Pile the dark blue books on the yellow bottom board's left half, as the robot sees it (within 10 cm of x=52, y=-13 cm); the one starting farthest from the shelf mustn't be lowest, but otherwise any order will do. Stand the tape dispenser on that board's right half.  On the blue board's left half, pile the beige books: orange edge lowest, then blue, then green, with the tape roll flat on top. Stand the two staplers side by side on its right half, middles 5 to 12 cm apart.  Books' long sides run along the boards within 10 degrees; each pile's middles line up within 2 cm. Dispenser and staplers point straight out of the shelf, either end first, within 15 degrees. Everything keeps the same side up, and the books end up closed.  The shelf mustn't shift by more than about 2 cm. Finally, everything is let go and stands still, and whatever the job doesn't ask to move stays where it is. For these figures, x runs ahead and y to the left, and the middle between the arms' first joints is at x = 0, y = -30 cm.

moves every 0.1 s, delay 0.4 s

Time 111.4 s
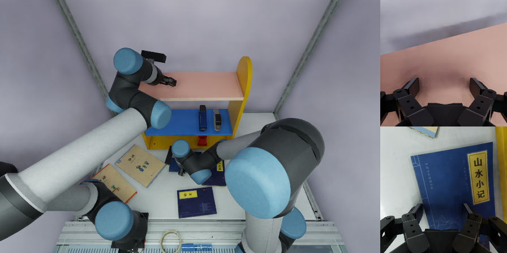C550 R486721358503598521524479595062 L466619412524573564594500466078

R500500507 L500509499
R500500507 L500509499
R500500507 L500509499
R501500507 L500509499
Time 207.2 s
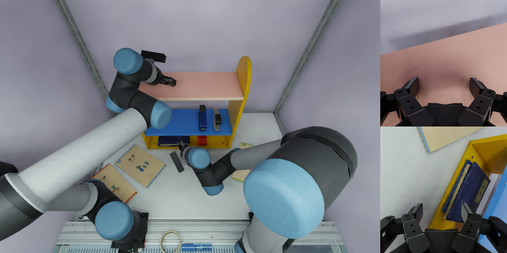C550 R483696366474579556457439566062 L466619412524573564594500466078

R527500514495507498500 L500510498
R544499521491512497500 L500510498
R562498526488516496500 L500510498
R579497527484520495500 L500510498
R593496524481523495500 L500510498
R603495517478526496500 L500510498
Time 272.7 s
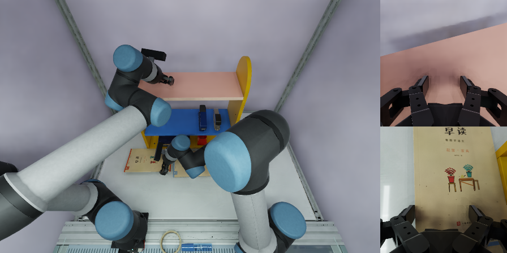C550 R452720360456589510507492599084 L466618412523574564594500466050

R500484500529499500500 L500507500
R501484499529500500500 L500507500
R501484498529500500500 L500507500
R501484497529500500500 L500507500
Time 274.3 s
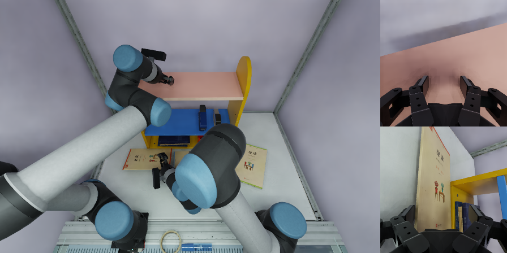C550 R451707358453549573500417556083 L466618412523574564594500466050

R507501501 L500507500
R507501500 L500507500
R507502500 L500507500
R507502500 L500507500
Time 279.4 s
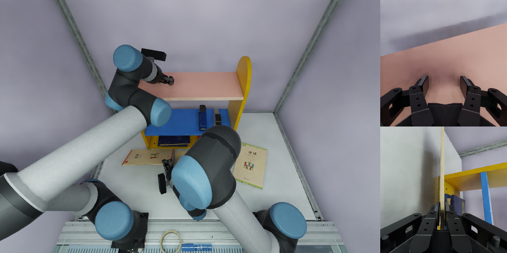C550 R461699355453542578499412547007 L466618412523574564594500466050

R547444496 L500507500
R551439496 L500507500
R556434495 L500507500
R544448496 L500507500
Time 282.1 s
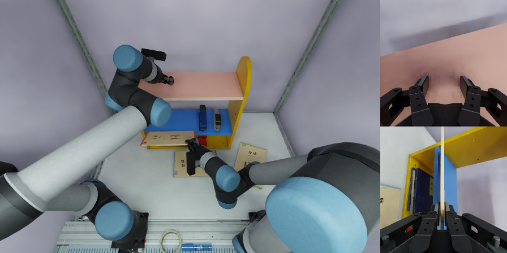C550 R490666362453541578500412547007 L466618412523574564594500466050

R499501526 L500507500
R499501526 L500507500
R500501527 L500507500
R500501527 L500507500
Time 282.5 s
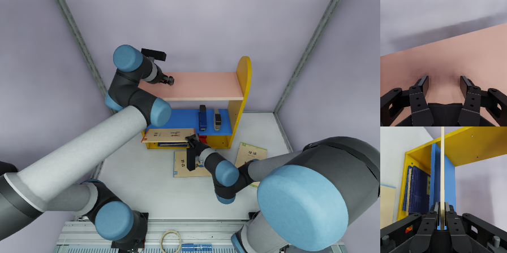C550 R490666367453541578500411546007 L466618412523574564594500466050

R500500522 L500507500
R499500522 L500507500
R499501522 L500507500
R499501523501500500493 L500507500
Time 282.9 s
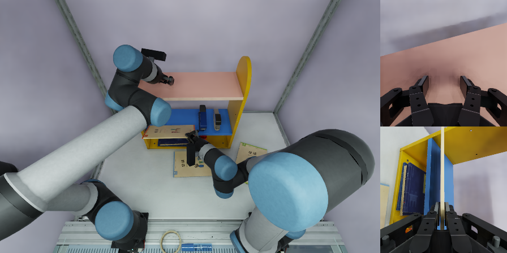C550 R490667373453540579500411545007 L466618412523574564594500466050

R499502525 L500507500
R500502526 L500507500
R500502526 L500507500
R500501527501499500493 L500507500
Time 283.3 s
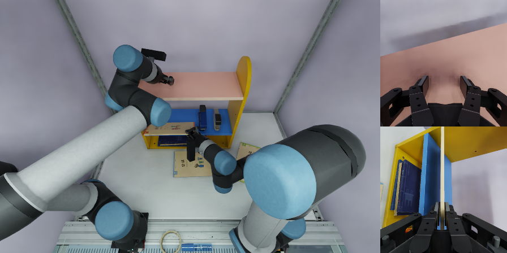C550 R490667378453540579500411545007 L466618412523574564594500466050

R500501527 L500507500
R499501521 L500507500
R499501521 L500507500
R499502522501500500493 L500507500
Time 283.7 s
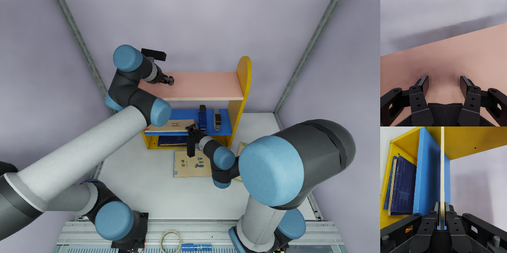C550 R490667384453539579500410545007 L466618412523574564594500466050

R500502524 L500507500
R500502525 L500507500
R500502526 L500507500
R500502526501500501493 L500507500
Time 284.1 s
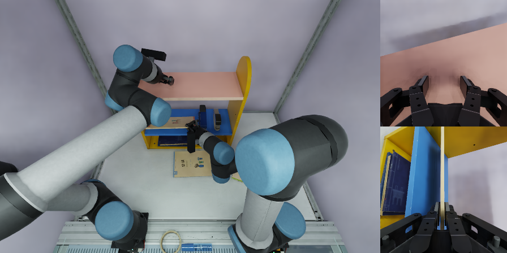C550 R490668389452539579500410544007 L466618412523574564594500466050

R500502527 L500507500
R500502527 L500507500
R499501522 L500507500
R499505516 L500507500
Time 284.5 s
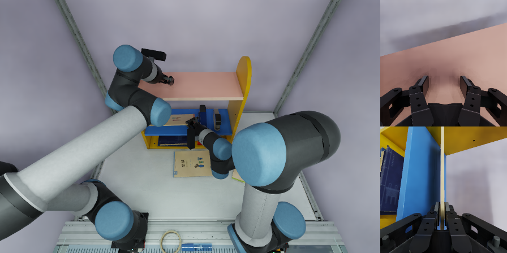C550 R490668394452538579500410543007 L466618412523574564594500466050

R499508510 L500507500
R499514505497500500522 L500507500
R499519501493500500522 L500507500
R499520500490500500522 L500507500
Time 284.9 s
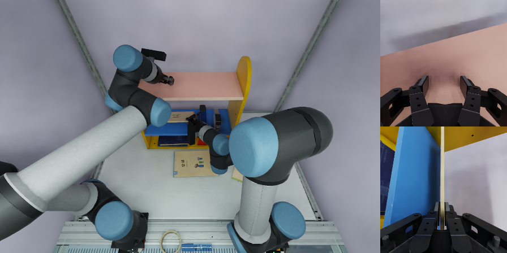C550 R490668400452537579500410543007 L466618412523574564594500466050

R500522498489500500525 L500507500
R500524497488500500520 L500507500
R500521497490500500506 L500507500
R500517491492500500500 L500507500
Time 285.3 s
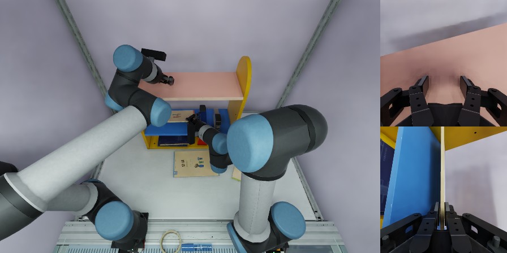C550 R490672401452540578500411546012 L466618412523574564594500466050

R500511486495500500500 L500507500
R500508481497500500500 L500507500
R500504483 L500507500
R500502481 L500507500
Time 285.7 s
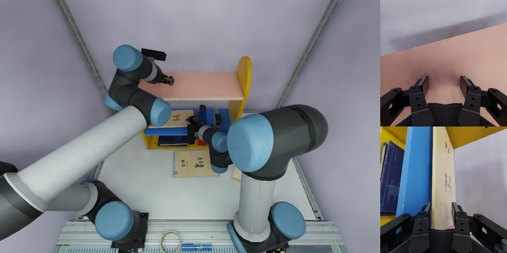C550 R490677400452547574500415553032 L466618412523574564594500466050

R500501480 L500507500
R500500478 L500507500
R499499481 L500507500
R499494478 L500507500
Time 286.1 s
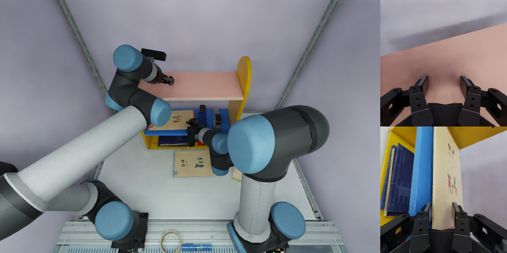C550 R490679396452549573500417556032 L466618412523574564594500466050

R499490477 L500507500
R500471468500500500540 L500507500
R500454460499500500540 L500507500
R500459466499500500540 L500507500
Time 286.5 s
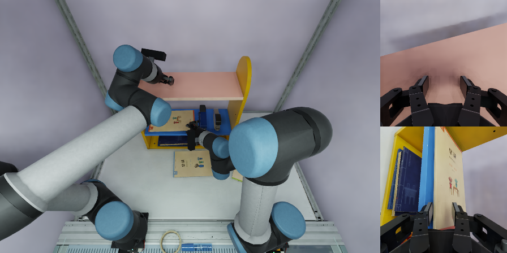C550 R490679391452549573500417556032 L466618412523574564594500466050

R500468475499500500540 L500507500
R500482484500500500540 L500507500
R500491492500500500530 L500507500
R500496496500500500517 L500507500
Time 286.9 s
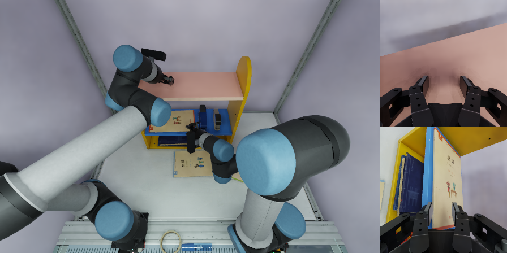C550 R490671384452549573500417556040 L466618412523574564594500466050

R500499498500500500512 L500507500
R500500498499500500508 L500507500
L500507500
L500507500
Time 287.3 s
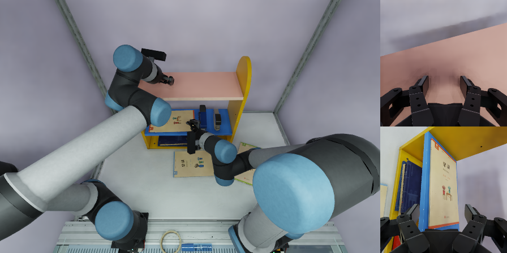C550 R490667380452549573500417556076 L466618412523574564594500466050

L500507500
L500507500
L500507500
R499503501499500500500 L500507500
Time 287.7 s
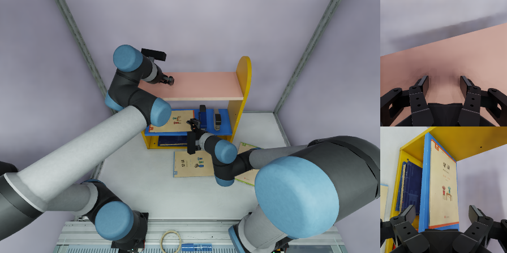C550 R490667380452549573500417556084 L466618412523574564594500466050

R498511500495501499500 L500507500
R497523499489503498500 L500507500
R495538497482505497500 L500507500
R495552493475507496500 L500507500
R495564488469509494500 L500507500
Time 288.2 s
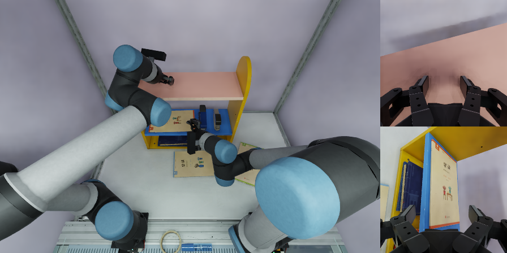C550 R490667380452550572500418557084 L466618412523574564594500466050

R497572481465511491500 L500507500
R500577473462513488500 L500507500
R503578466461514486500 L500507500
R508576459461515483500 L500507500
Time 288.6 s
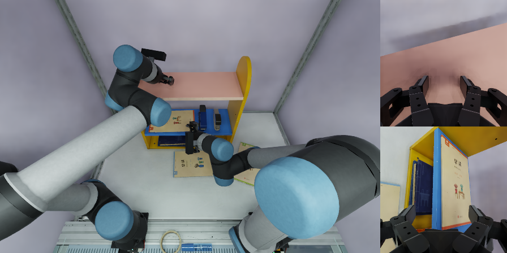C550 R489677378456562565501428569084 L466618412523574564594500466050

R512571454463516481500 L500507500
R515563451466515480500 L500507500
R518553452470514480500 L500507500
R518542456475512481500 L500507500
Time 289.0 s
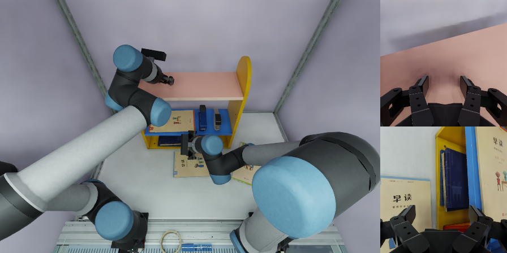C550 R489695372469583546504453588084 L466618412523574564594500466050

R516532462480510483500 L500507500
R513522472486507487500 L500507500
R508513482491504491500 L500507500
R505507491495502495500 L500507500
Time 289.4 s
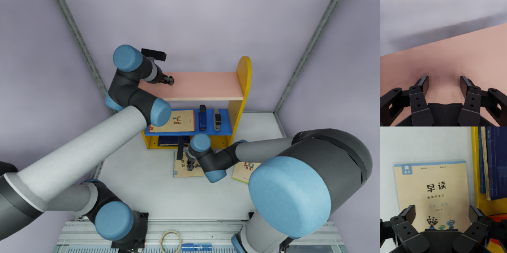C550 R493710360488597523510479597084 L466618412523574564594500466050

R502503497497501497500 L500507500
R500502500 L500507500
L500507500
L500507500
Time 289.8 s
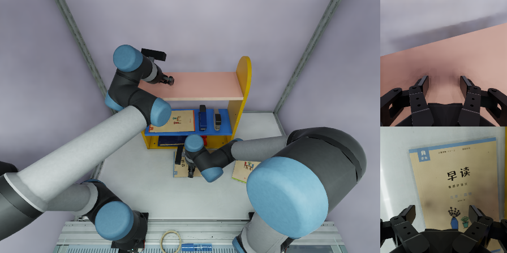C550 R496715353499599512514489598084 L466618412523574564594500466050

L500507500
L500507500
L500507500
L500507500
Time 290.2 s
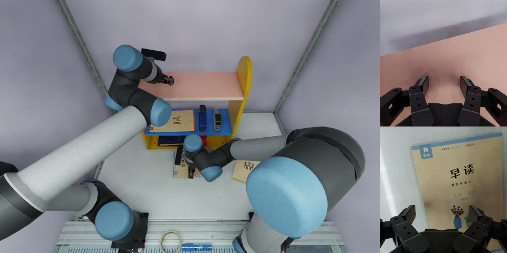C550 R496716353500599510514490598084 L466618412523574564594500466050

L500507500
L500507500
R500505499 L500507500
R500511499 L500507500
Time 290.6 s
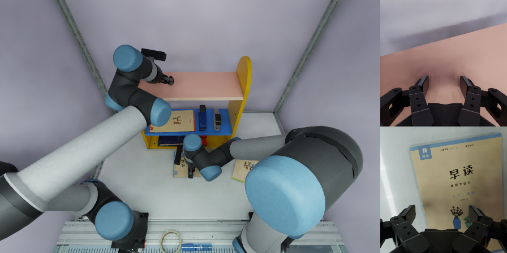C550 R496716353500599510514490598084 L466618412523574564594500466050

R500513499 L500507500
R500517499 L500507500
R501518498 L500507500
R501519498 L500507500
R501518498 L500507500
R501516498 L500507500
R501512501 L500507500
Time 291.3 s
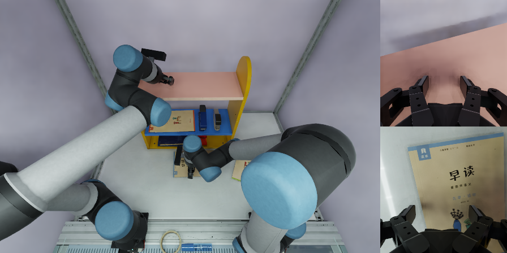C550 R495719353500599510514490598084 L466618412523574564594500466050

R501509503 L500507500
R501506503 L500507500
R501504505 L500507500
R501502507 L500507500
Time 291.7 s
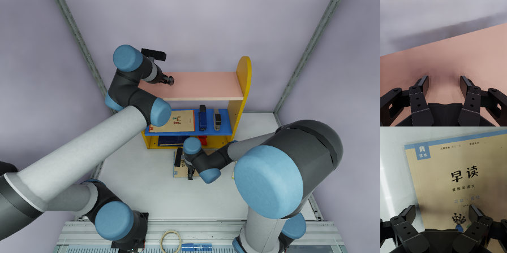C550 R495723353500599510514490598084 L466618412523574564594500466050

R501501508 L500507500
R501500509 L500507500
R501500509 L500507500
R501500508 L500507500
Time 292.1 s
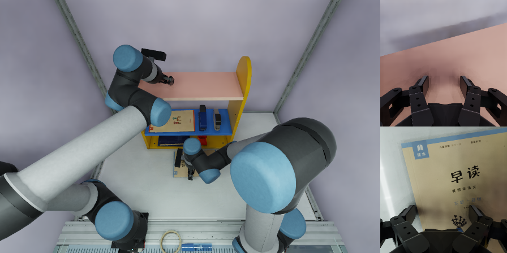C550 R495724354500599510514490598084 L466618412523574564594500466050

R501500507 L500507500
R500500506 L500507500
R500500506 L500507500
R500500505 L500507500
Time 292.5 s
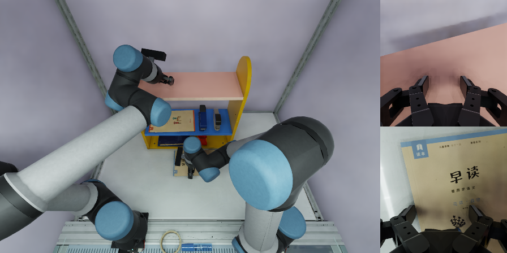C550 R495724356500599510514490598084 L466618412523574564594500466050

R501501505 L500507500
R501501505 L500507500
R501501505 L500507500
R501500505 L500507500
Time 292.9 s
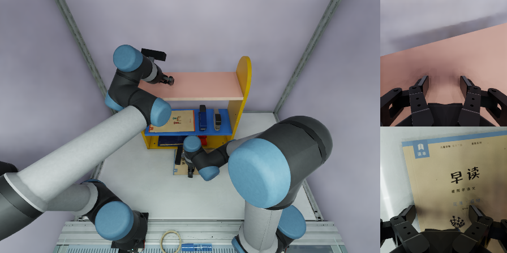C550 R495724358500599510514490598084 L466618412523574564594500466050

R500500505 L500507500
R500500504 L500507500
R500500504 L500507500
R501500504 L500507500
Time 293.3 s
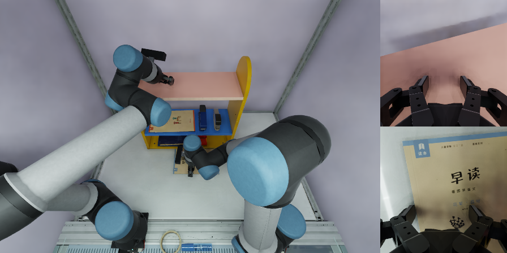C550 R495724359500599510514490598084 L466618412523574564594500466050

R501499505 L500507500
R501499505 L500507500
R501499504 L500507500
R500499504 L500507500
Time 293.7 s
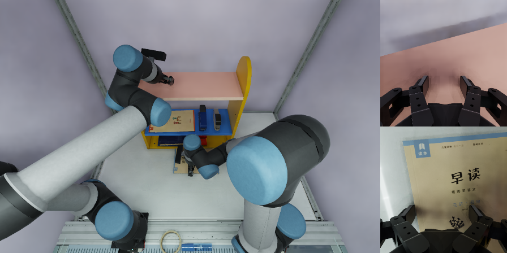C550 R495724359500599510514490599084 L466618412523574564594500466050

R500499503 L500507500
R500499503 L500507500
R500499503 L500507500
R500499503 L500507500
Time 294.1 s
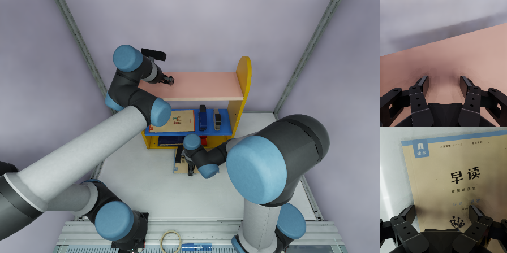C550 R496724360501600510514490599084 L466618412523574564594500466050

R500499503 L500507500
R500499503 L500507500
R500499504 L500507500
R500498505 L500507500
R500497505 L500507500
R500495505 L500507500
R500493505 L500507500
R500492505 L500507500
R500491505501500506500 L500507500
R500490505501499511500 L500507500
R499491505502499517500 L500507500
R499491505502499521500 L500507500
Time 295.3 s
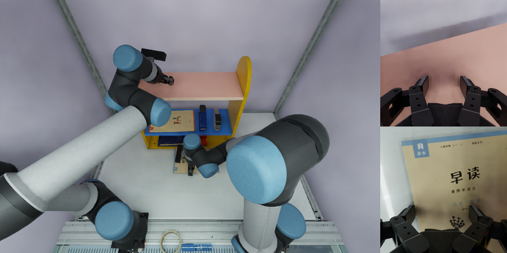C550 R496724360501600509514491599084 L466618412523574564594500466050

R498492505502498523500 L500507500
R498492505502498524500 L500507500
R498492505502497525500 L500507500
R497491505502496525500 L500507500
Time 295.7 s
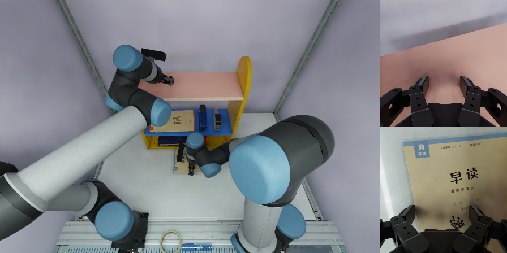C550 R495723360492599509514493599084 L466618412523574564594500466050

R495491506503494524500 L500507500
R493491506504492523500 L500507500
R492490505509490517500 L500507500
R491488505515489511500 L500507500
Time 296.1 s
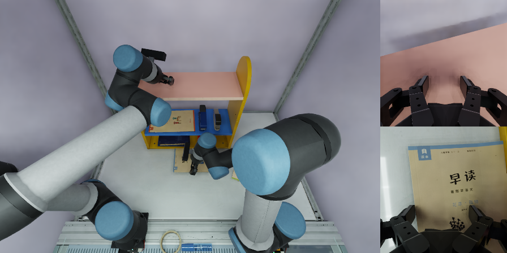C550 R495722360472596508513495599084 L466618412523574564594500466050

R493486504520491506500 L500507500
R494484503524492502500 L500507500
R496483502527495501500 L500507500
R498482502529497500500 L500507500
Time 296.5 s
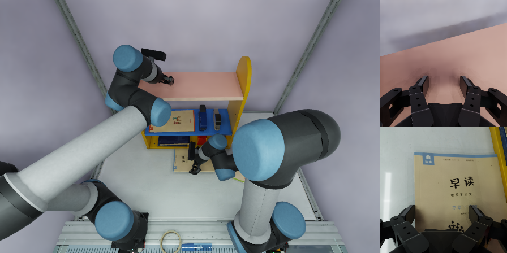C550 R493721360456589509506493600084 L466618412523574564594500466050

R499483501530499500500 L500507500
R500483500530499500500 L500507500
R500483499530500501500 L500507500
R501482498530500501500 L500507500
